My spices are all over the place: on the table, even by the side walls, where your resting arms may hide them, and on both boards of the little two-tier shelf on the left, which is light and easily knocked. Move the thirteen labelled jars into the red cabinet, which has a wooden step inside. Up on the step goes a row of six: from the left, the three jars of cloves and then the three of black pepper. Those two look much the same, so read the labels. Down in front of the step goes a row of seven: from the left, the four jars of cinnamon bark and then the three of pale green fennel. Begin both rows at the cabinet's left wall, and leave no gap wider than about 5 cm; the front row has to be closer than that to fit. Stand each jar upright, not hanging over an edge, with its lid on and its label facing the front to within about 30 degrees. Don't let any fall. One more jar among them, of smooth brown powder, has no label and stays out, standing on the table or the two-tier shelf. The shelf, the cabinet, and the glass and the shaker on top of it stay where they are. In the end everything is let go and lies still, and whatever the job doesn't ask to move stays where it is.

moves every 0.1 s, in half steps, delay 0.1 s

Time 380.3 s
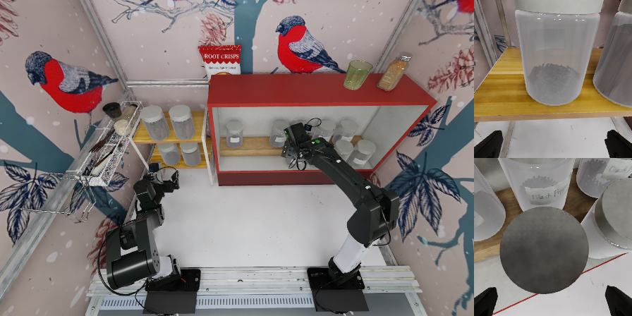C550 R567657389526572564593499464091 L421678381505517598600496496092

R481450471515472500500 L501426509534504507500
R495482474513460499500 L503446503522504504500
R514516471512450496500 L501468503512504503500
R523530470512442496500 L502478501508504501500
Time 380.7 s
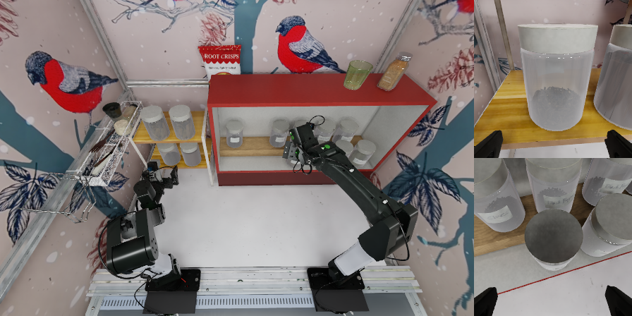C550 R567652382515568572598501479091 L421670382506505600600499494092

R526526474519438497500 L501482503506502500500
R519518475524434499500 L501488503
R514518475528432500500 L499494502
R513520473530430501500
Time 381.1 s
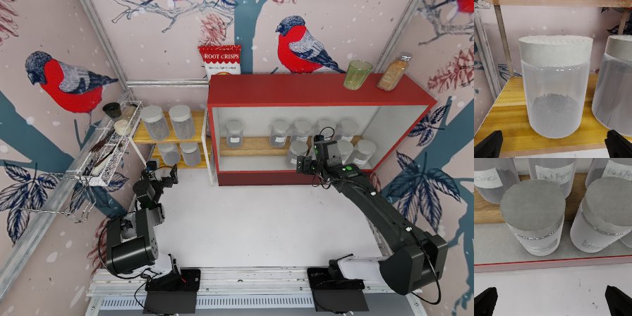C550 R576658376501565576600500499091 L421668383507502600600500493092

R514524469532428500500
R511524466534426501500
R508526462536426501500
R507528460537428504500
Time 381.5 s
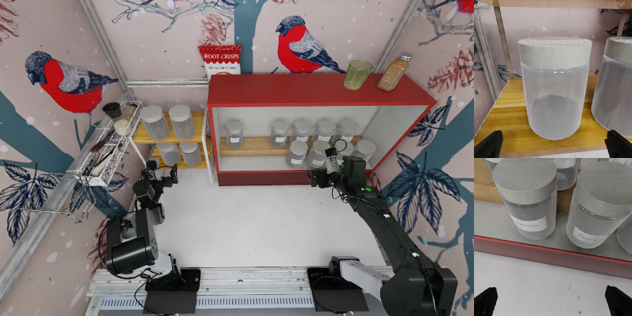C550 R587666369479556580597501526091 L421668383507502600600500493092

R506534457534432507500
R504536457532436511500
R501538453532440517500
R498544452529446520500
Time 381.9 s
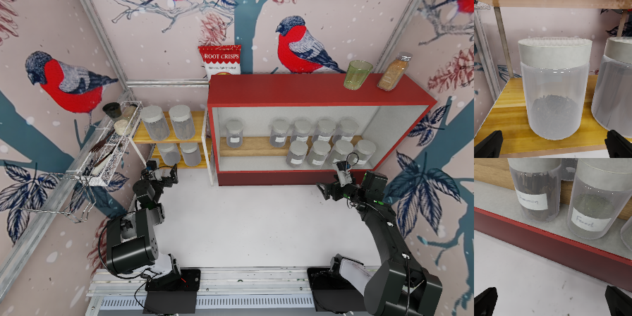C550 R594672363462547580590501543091 L421668383507502600600500493092

R488534461523456518500
R484524466524462516500
R488518471523468511500
R493526474521474513500
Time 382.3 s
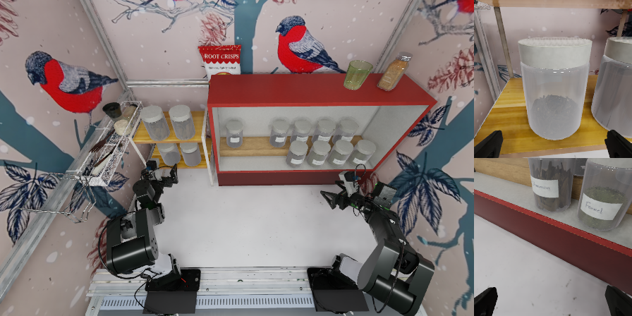C550 R597678359448538576583503556091 L421668383507502600600500493092

R497528475517478511500
R492524477515480512500
R489518478512484509500
R489516478507486509500
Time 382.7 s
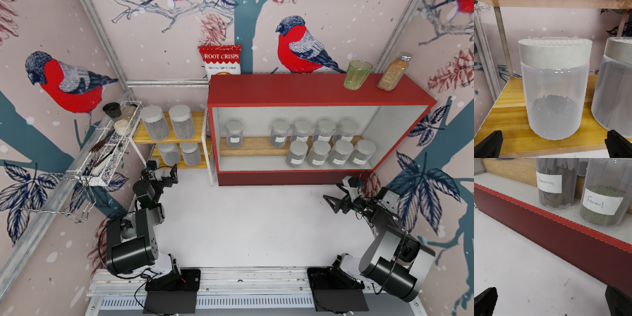C550 R600681357443532575580500561091 L421668383507502600600499493092

R489516478504488510500
R491520479502490512500
R493516480502492512500
R490510483502492512500
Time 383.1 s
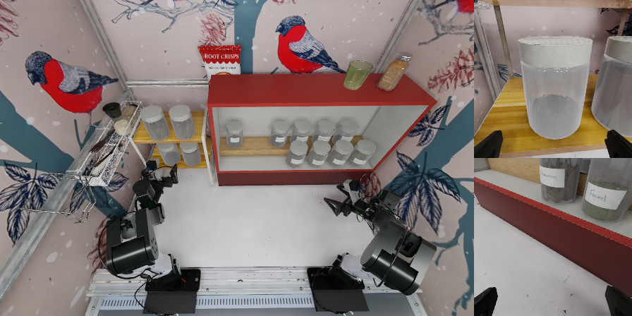C550 R601684355441531575578499562091 L421668383507502600600499493092

R486504486502492512500
R485500490502492512500
R486498492502494512500
R486498492501494513500
